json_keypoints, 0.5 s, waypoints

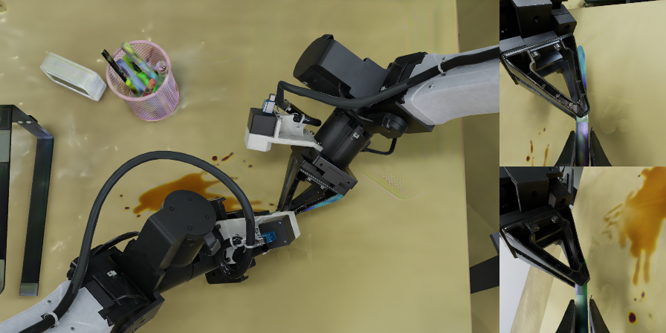R 169 -37 73, -44 81 -40, 65 -2 -76, 12. L 162 0 76, 17 -73 -66, -95 5 -30, 12. Camera 5 2 873, 28 -1 -96, -32 -94 -8
{"right": {"points": [222.1, -133.8, 120.3, 159.0, -36.8, 84.9, 179.7, -37.4, 60.6]}, "left": {"points": [141.5, 88.1, 154.3, 147.2, 0.7, 70.6, 177.7, -0.7, 80.4]}}

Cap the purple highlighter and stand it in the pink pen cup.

{"right": {"points": [220.8, -136.6, 122.7, 161.5, -39.6, 83.0, 174.5, -39.9, 67.8]}, "left": {"points": [141.3, 87.4, 158.4, 152.4, -1.0, 77.4, 171.4, -2.1, 83.6]}}
